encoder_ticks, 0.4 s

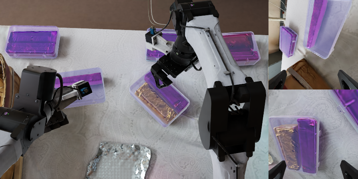R joints 12 136 122 -82 -10 -34, 426 -115 79, -13 15 -98, 70 -69 -20, 95. L joints -12 75 46 -28 -15 59, 329 206 126, 58 14 -80, -73 -35 -59, 95. Camera 61 -27 816, 40 2 -92, 5 -100 0
2179,3596,3440,1116,1936,1656,95,1912,2899,2573,1735,1880,2719,95

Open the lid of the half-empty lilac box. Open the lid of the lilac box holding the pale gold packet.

2181,3600,3448,1078,1923,1649,95,1894,2923,2535,1831,1860,2802,95
